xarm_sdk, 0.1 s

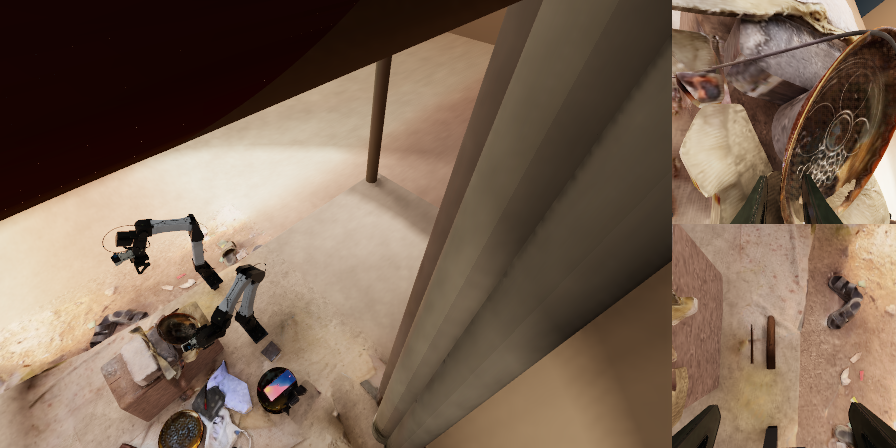R 277 -277 466, 49 -2 -87, -2 -100 1, 92. L 261 181 305, 61 -58 -54, -18 -77 61, 27. Camera 201 1102 1818, -47 -48 -74, -72 70 0
right.set_servo_cartesian([277.2, -277.3, 466.5, 179.1, -29.7, -0.9])
right.set_gripper_position(850)
left.set_servo_cartesian([261.4, 180.6, 304.8, 131.4, -35.0, 19.7])
left.set_gripper_position(246)

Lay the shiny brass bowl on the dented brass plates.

left.set_servo_cartesian([262.5, 180.7, 298.1, 132.3, -32.7, 20.2])
left.set_gripper_position(240)
